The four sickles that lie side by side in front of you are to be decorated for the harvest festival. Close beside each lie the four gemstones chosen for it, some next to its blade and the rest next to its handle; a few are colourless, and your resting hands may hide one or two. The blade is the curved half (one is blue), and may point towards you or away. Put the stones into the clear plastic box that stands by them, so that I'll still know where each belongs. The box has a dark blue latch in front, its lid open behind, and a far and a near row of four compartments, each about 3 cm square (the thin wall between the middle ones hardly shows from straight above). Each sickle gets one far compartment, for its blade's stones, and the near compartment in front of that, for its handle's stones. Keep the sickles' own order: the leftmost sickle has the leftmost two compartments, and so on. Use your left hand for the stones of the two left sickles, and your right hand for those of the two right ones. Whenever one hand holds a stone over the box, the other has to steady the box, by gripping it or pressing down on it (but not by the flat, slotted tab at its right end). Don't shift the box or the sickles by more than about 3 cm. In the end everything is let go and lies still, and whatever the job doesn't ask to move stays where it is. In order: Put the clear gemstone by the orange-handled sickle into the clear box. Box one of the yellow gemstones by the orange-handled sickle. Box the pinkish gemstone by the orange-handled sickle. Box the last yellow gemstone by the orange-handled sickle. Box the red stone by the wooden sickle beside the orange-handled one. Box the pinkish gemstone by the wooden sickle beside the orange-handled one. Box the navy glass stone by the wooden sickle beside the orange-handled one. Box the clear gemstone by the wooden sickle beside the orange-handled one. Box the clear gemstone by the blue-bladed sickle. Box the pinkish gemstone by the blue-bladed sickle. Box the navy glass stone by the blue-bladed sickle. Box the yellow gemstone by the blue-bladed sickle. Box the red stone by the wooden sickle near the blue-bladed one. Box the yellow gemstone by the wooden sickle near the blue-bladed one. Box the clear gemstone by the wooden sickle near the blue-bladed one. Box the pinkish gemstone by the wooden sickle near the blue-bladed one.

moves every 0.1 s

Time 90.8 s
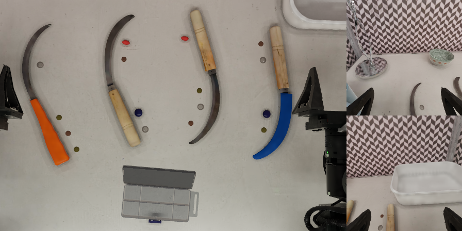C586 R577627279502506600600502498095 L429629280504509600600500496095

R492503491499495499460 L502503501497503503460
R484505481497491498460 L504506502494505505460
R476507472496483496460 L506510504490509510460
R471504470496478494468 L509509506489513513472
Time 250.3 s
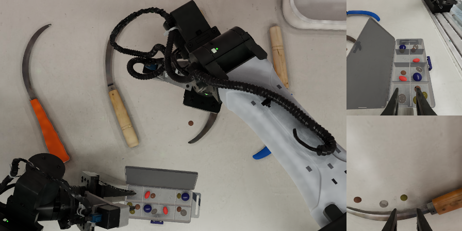C586 R522662276503600501524499597025 L490660220588547495493503400024

R498512499496499503500
R498510500498500502500
R497508501
R497508501
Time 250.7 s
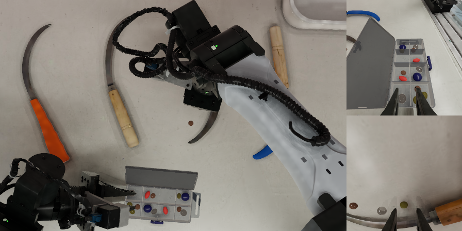C586 R522664277502600499524501597025 L490660220588547495493503400024

R499508499
R500507497
R500505496
R500504496
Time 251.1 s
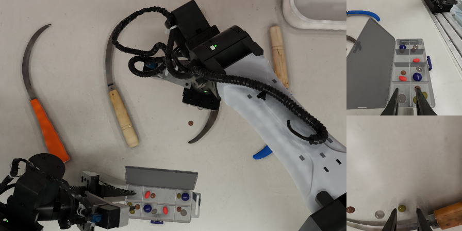C586 R521665277501600500524500597025 L490660220588547495493503400024

R501504496
R501504495
R501504496
R501504497
R500502498
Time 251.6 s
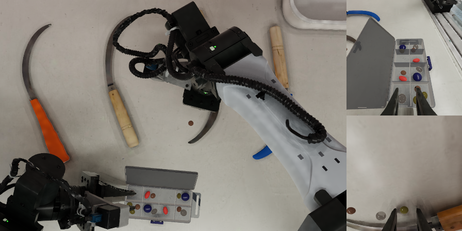C586 R522666277501600498524501597025 L490660220588547495493503400024

hold
hold
hold
hold
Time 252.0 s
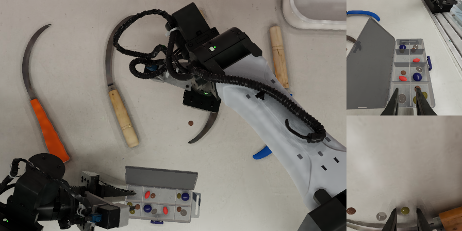C586 R522666276502600498524502597025 L490660220588547495493503400024

R499499500500500500482
R500499500500500500482
R500499500500500500492
R500499501
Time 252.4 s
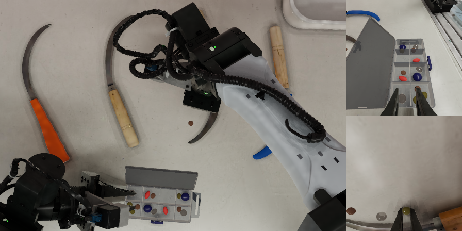C586 R522666276502600498524502597010 L490660220588547495493503400024

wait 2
R499494500500501501500
R499488499501503501500
R497475492502508502500
R496462486503512503500
R493452475505516504500
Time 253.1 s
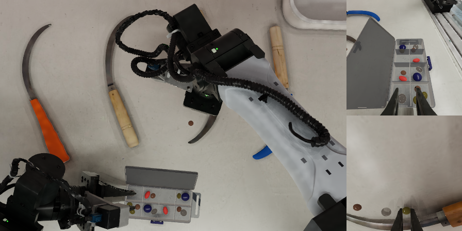C586 R522663274501600497531502595010 L490660220588547495493503400024

R487445466506517505500
R484451461506517505500
R484460461506518505500
R488470462505520504500
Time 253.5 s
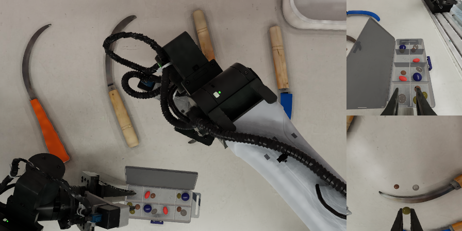C586 R518651263498600502542499591010 L490660220588547495493503400024

R489474464505521504500
R488474466507521505500
R488474467508521505500
R489475467508521505500
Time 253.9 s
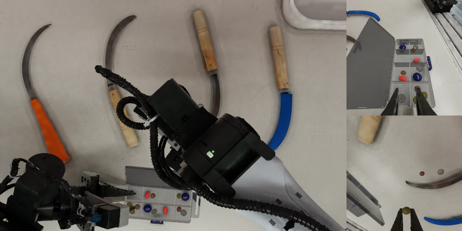C586 R515646248496600503558500581010 L490660220588547495493503400024

R489477468509521505500
R491481467509522505500
R492485467509522505500
R493491468509522505500
